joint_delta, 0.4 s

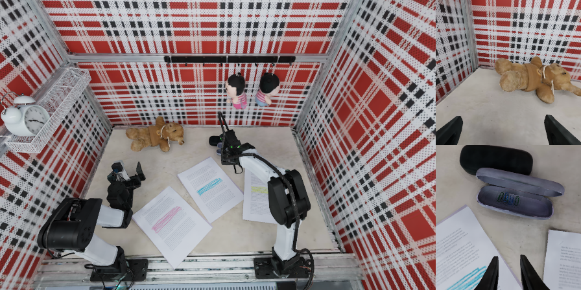R joints 25 108 84 -35 12 20, 443 -133 115, 53 2 -85, 4 -100 0, 26. L joints -2 91 14 74 -14 -4, 378 332 145, 98 20 -6, 21 -98 5, 91. Camera -112 -52 899, 63 -2 -78, -2 -100 1

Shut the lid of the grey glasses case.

R500499497501502499499 L500505490529522512501
